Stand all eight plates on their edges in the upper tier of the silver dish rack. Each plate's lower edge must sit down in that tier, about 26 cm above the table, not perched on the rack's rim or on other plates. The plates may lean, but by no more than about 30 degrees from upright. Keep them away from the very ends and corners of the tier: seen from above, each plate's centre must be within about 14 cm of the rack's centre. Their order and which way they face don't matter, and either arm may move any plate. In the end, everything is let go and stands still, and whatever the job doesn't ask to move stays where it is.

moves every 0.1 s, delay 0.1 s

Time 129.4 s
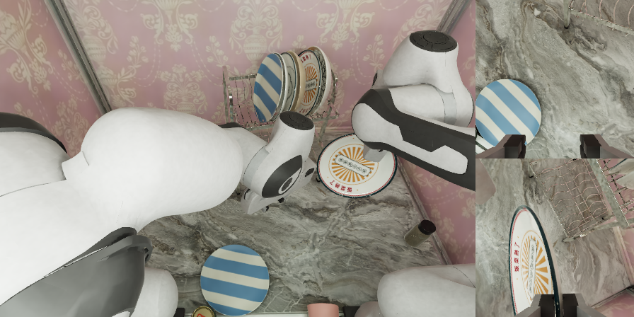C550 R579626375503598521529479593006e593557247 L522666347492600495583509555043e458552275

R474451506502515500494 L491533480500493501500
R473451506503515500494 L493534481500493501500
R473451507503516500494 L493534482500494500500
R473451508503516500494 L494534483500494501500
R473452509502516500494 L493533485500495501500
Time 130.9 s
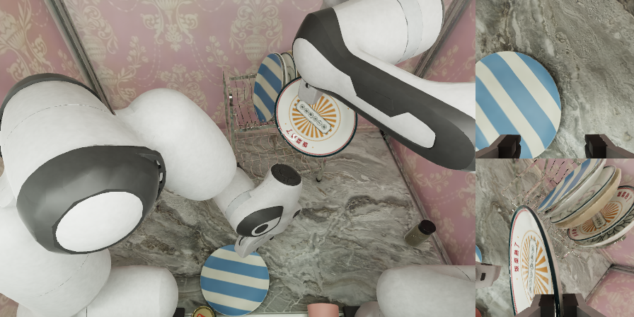C550 R547588378513595529563470572006e584556252 L516692333488599490576515563050e457553298

R483465517502514497494 L497519497
R482464519502514496494 L499518495
R481463520503516496494 L500517495
R478459521503517495494 L500517496
R484465520503514496494 L501513496
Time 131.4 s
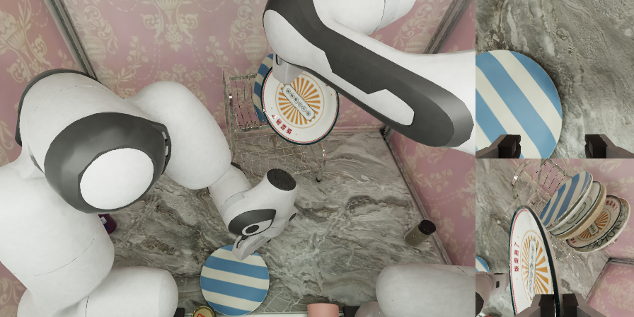C550 R537578378517594529571468562006e581554259 L515698333489599490576515563050e456556308

R482465523503515496494 L501509497
R481464526504518496494 L502506498
R480464526504519496494 L502504499
R474466532504521496494 L502503500
R472469537505523497494 L502503499
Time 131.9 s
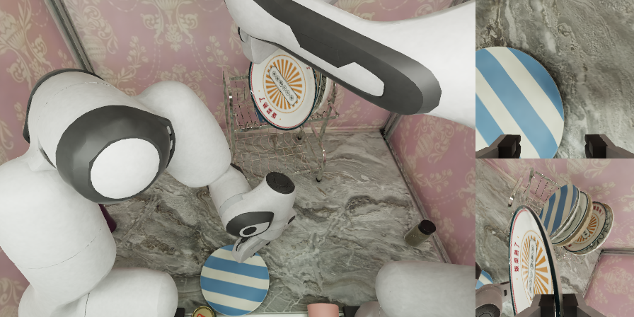C550 R527570381526592529578463550006e578552271 L515700332489599489576516563050e457557311

R482475535504519499494 L502503499
R485486541503519500494 L501502498
R490495546504521500494
R494507549504521499494
R494519550504520501494
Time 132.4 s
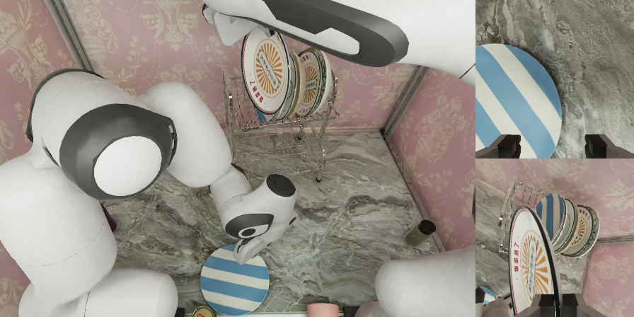C550 R518566388537589527584456532006e578552294 L515701332490599490575514564050e457557311

R497523546503517501494
R502525545503516500494
R505524543504515498494
R507518538505514498494
R508520540505513498494
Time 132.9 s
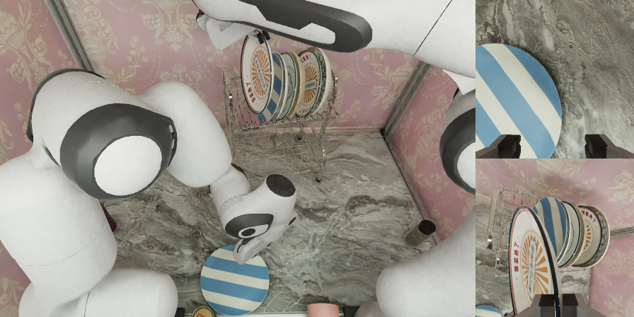C550 R515578401540589521588456520006e578557312 L515701332490599490575514564050e457557312

R508519540505511498494
R508515537505510498494
R508513536505508499494
R507510534505507499494
R507507532506506499494
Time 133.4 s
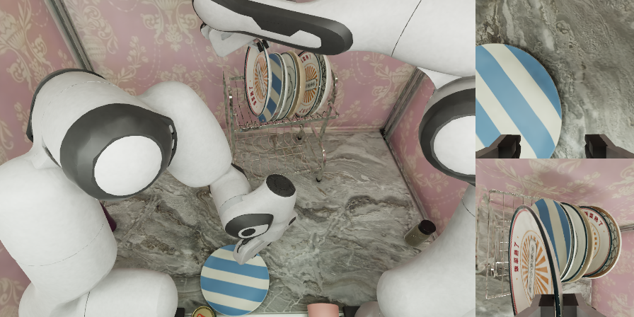C550 R516588410542589518588455515006e576561320 L515701332490599490575514564050e457557312

R507505530506506499494
R507503527506506499494
R507501525506506499494
R507500524506506499494
R507500524506506498494
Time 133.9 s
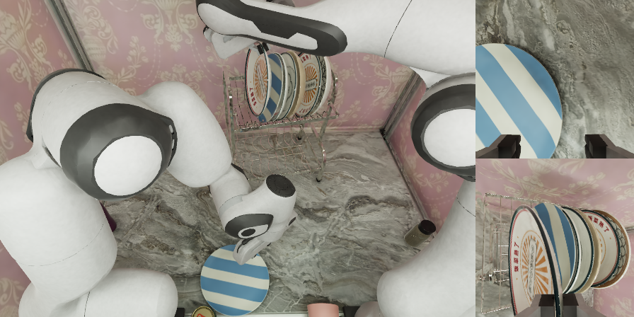C550 R516592415542589517588455515006e576563323 L515701332490599490575514564050e457557312

R507501524506505498494
R506501524506505498494
R506500522506505499494
R506497520506505499494
R507495518506506498494
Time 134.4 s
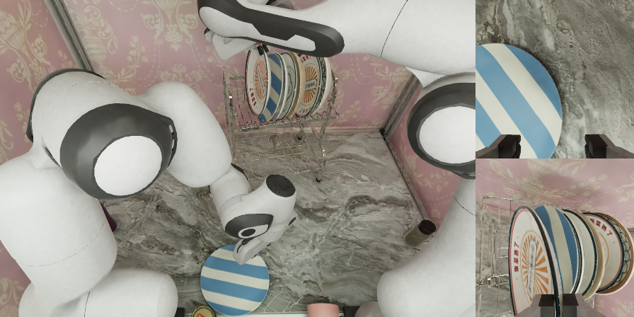C550 R516594417542589518588455515006e576564325 L515701332490599490575514564050e457557312

R507494517506506498494
R507494517506506498494
R507495516506506498494
R506496514504505498494
R504498509502503499494
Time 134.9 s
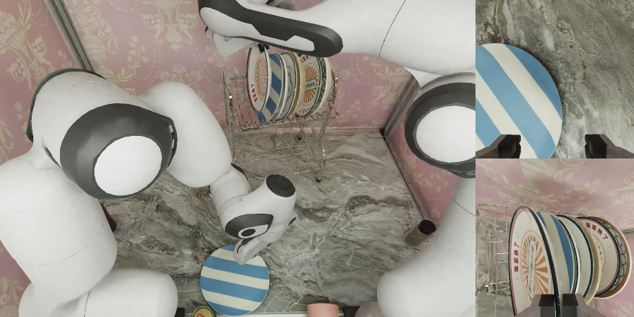C550 R517593420543588520588454511006e576565326 L515701332490599490575514564050e457557312

R502499504
hold
R501498498
R501498497
R501498498
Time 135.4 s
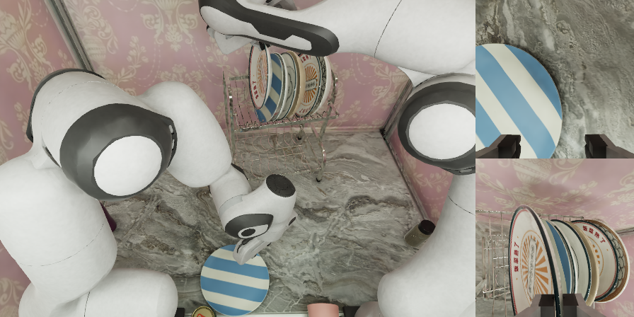C550 R518593422544588520588454508006e575566327 L515701332490599490575514564050e457557311

R501499498
R501499498
R501499498
R501499498
R501499498
R501499498
R501499498
R501499498
R501499498
R501499498
R501500499
hold
R501502499
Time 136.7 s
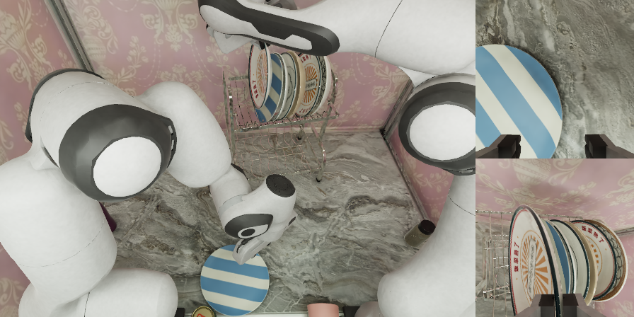C550 R518592421544588520588454508006e575566327 L515701332489599491575514564050e457557311

hold
hold
hold
hold
R502499501
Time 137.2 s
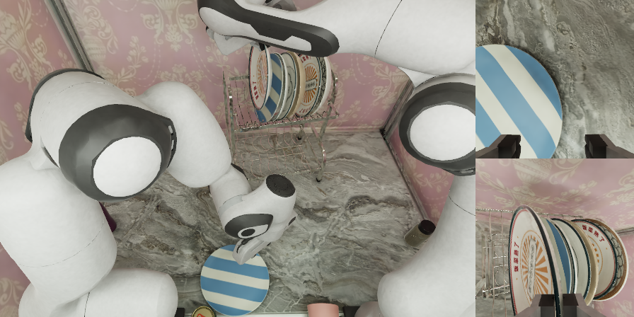C550 R518593421545587520588453508006e575566327 L515701332489599491575514564050e457557311

R501504501 L500506500
R500508501 L499512500
R499515501 L499520499
R498519502 L500528497
R498522501 L503533493
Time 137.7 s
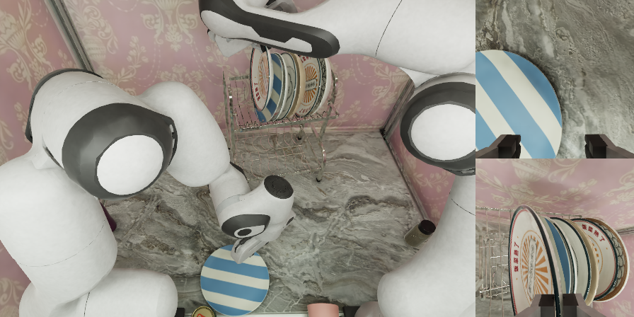C550 R518595421545587520587452509006e575566327 L514702333489599493576512564050e457558312

R498521500 L504534492497499499500
R497516499 L506528493496499500500
R496513498501502503494 L506524496497499500500
R495511497501502503494 L507521499
R494511497501502503494 L506520500
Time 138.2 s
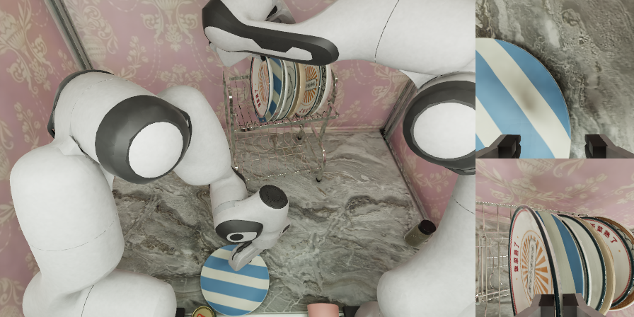C550 R519601422546586520587451510006e577565327 L512710331490599492576512564050e460562319

R495508497501502503494 L506517500
R494508497500502503494 L506517499
R493509497500502503494 L506518499
R492509497500502503494 L505518500
R492509497500502503494 L505518500
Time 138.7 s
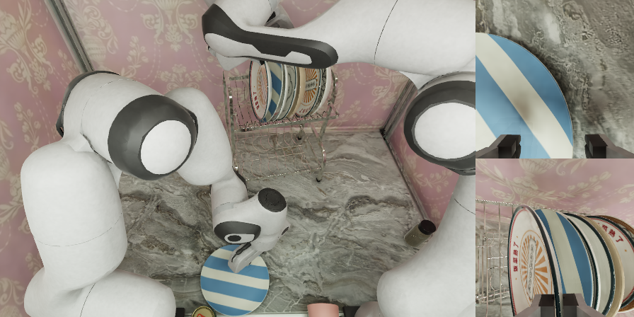C550 R518603422546586521587451510006e577565327 L512712330491599492576512564050e461564321

R492509498500502503494 L505518500
R493507498500502503494 L506516500
R493506498500502503494 L506514501
R494504498500502503494 L506512501
R494504498499502503494 L506511501
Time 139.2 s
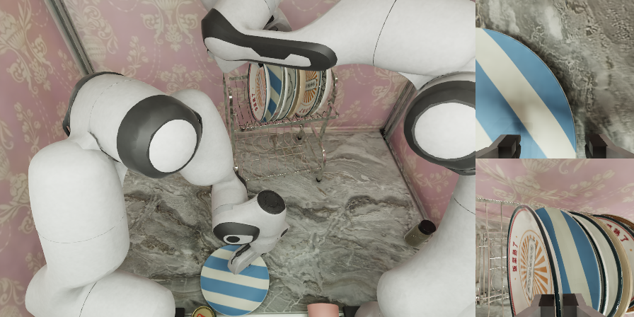C550 R517605421546586521587451510006e577565327 L512714330491599492576512564050e463565323

R494503498499502503494 L506511501
R494503498499502503494 L506511501
R494503498499502503494 L505510501
R495503500500502503494 L504508501
R496502501 L502505501
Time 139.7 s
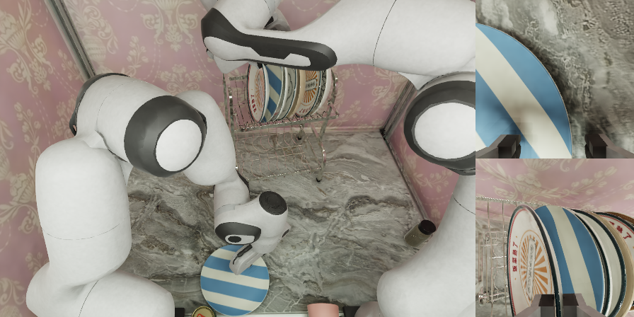C550 R516605421545587520588453508006e577565327 L513716330490599491575513564050e464566324

R500500500500500500494 L500500500
R500500500
L500499500
L499498500
L499497499
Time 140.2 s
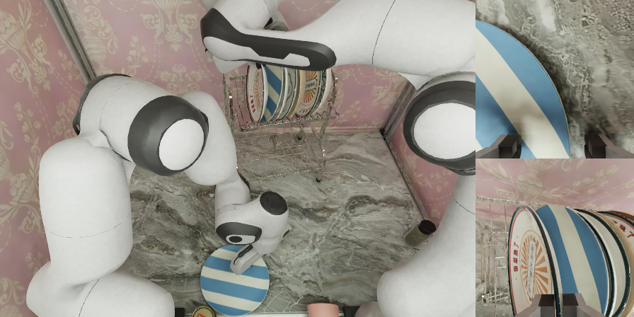C550 R516606421545587520588453508006e577565327 L513716330491599491575513564049e464567325

L498496499
L498496499
L498495499
L497494499
L497493498
L496492498
L496491498
L495490498
L495490498
L494491500
L493491501
L492491501
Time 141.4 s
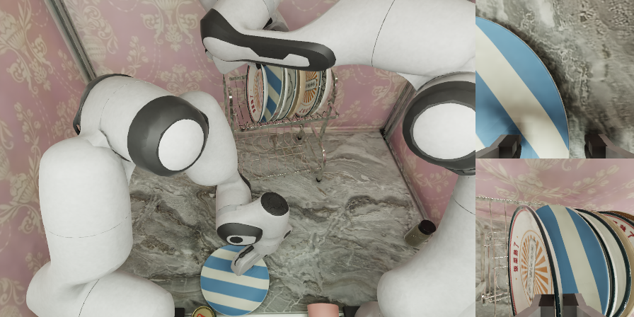C550 R516606421545587520588453508006e576565327 L514716329491599491576513564050e464567325

L492492501
L492492500
L494494500
L496496499
L498498499
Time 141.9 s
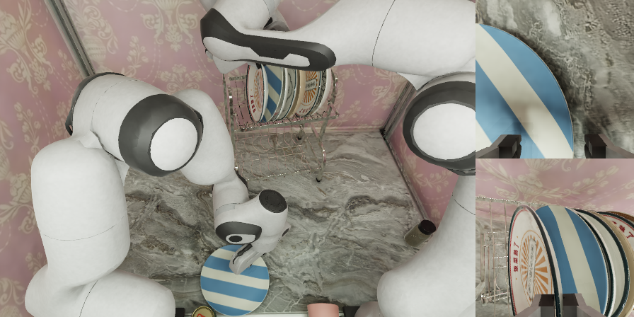C550 R516606421545587520588453508006e576565326 L512714330490599491575514565050e463565324

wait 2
L502501500
L502502500
L504504501
L506506502
L507507502
L508508502
L509510503
